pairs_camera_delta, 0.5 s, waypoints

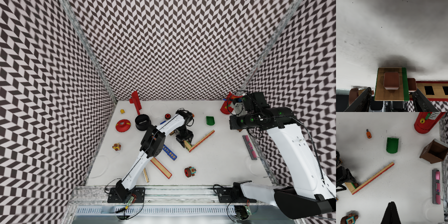R 341 60 610, -1 19 98, 100 -6 2, 0. L 131 224 804, 30 87 40, 81 -45 38, 58. Camera 797, -1 -63 -78

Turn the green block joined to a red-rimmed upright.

R: position x=+0 y=+0 z=-1 | L: position x=+1 y=+1 z=-3 rotation rx=+0.7 ry=-0.1 rz=-0.7 grip=+1
